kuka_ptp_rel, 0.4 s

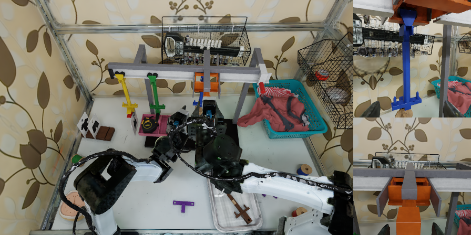R joints 65 86 65 43 69 -23, 304 -33 413, 99 -10 13, -10 -99 1, 43. L joints -42 103 44 75 -13 4, 384 0 288, 83 -47 29, -49 -87 0, 68. Camera -115 49 881, 62 2 -78, 0 -100 -2

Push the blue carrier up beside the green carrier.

R: PTP_REL {A1 0.00, A2 -0.08, A3 -0.03, A4 0.03, A5 0.01, A6 -0.03}
R: GRIP(42.2)
